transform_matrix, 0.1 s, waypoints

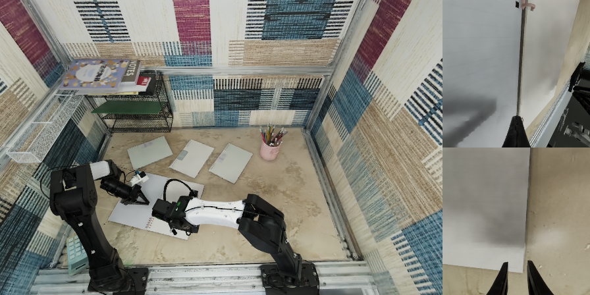R 181 67 65, 26 5 -96, -22 -97 -11, 23. L 284 261 38, -18 -72 -67, -13 -66 74, 0. Camera -116 -61 905, 63 -1 -78, -2 -100 0
right matrix: 0.940 -0.217 0.262 0.181 -0.238 -0.970 0.050 0.067 0.243 -0.109 -0.964 0.065; gripper: 0.023
left matrix: 0.975 -0.132 -0.178 0.284 -0.220 -0.660 -0.718 0.261 -0.023 0.739 -0.673 0.038; gripper: 0.000

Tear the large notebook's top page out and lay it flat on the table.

right matrix: 0.938 -0.224 0.266 0.179 -0.234 -0.972 0.008 0.054 0.256 -0.070 -0.964 0.065; gripper: 0.022
left matrix: 0.974 -0.130 -0.184 0.281 -0.224 -0.632 -0.742 0.254 -0.020 0.764 -0.645 0.041
